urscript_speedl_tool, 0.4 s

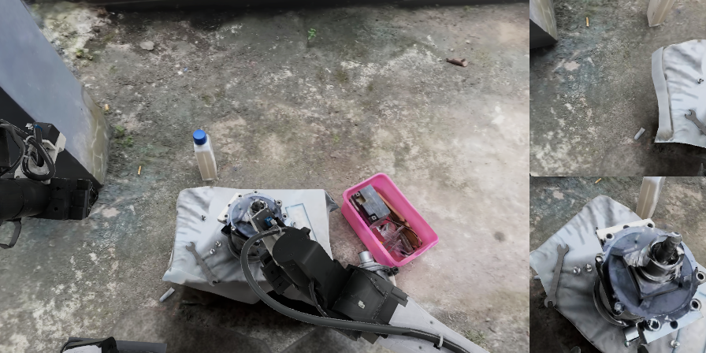R 21 631 192, -46 68 57, 76 -3 65, 31. L -344 536 257, 2 87 49, 100 2 -7, 92. Camera 1085, 2 87 49, 100 -2 0

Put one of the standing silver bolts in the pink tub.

speedl(in_tool([-0.049, -0.191, 0.167, -0.63, 0.11, 0.42]), a=5) # right
rq_move(172) # right
speedl(in_tool([0.000, 0.000, 0.000, 0.00, 0.00, 0.00]), a=5) # left
rq_move(0) # left
